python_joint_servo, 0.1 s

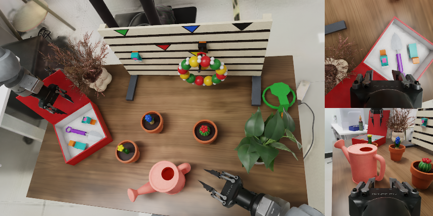R joints -60 13 -41 114 32 23 -7, 251 -101 72, 39 84 -37, 91 -42 0, 35. L joints -47 -25 108 -87 -15 -3 64, 457 413 131, 0 -8 -100, -95 32 -3, 47. Camera 162 -186 857, 36 28 -89, 11 -96 -26
right.servo_j([-1.055, 0.229, -0.711, 1.988, 0.556, 0.400, -0.116])
right.gripper.move(0.035)
left.servo_j([-0.819, -0.433, 1.893, -1.527, -0.262, -0.045, 1.125])
left.gripper.move(0.047)

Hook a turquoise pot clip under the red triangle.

right.gripper.move(0.036)
left.servo_j([-0.780, -0.437, 1.894, -1.511, -0.298, -0.024, 1.098])
left.gripper.move(0.046)
